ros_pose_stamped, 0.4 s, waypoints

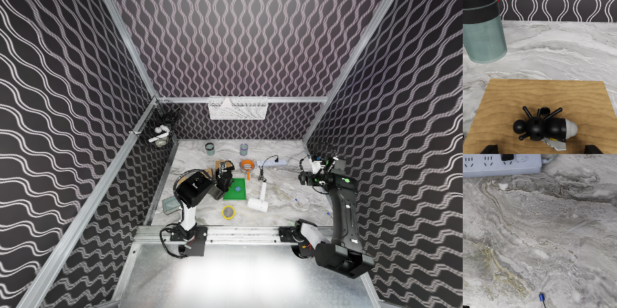R 241 -351 228, 57 0 -82, 0 -100 0, 93. L 397 127 62, 95 8 -31, 8 -100 -2, 58. Camera -126 58 887, 63 1 -78, 1 -100 -1
right_pose: {position: {x: 0.2407, y: -0.3512, z: 0.2283}, orientation: {x: -0.954, y: 0.002, z: -0.300, w: 0.000}}
right_gripper: {position: 0.0928}
left_pose: {position: {x: 0.3968, y: 0.1268, z: 0.0616}, orientation: {x: -0.809, y: -0.029, z: -0.586, w: 0.032}}
left_gripper: {position: 0.0583}

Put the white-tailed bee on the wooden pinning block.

right_pose: {position: {x: 0.2400, y: -0.3507, z: 0.2281}, orientation: {x: -0.954, y: 0.004, z: -0.299, w: 0.000}}
right_gripper: {position: 0.0932}
left_pose: {position: {x: 0.4168, y: 0.1269, z: 0.0616}, orientation: {x: -0.806, y: -0.024, z: -0.591, w: 0.022}}
left_gripper: {position: 0.0594}
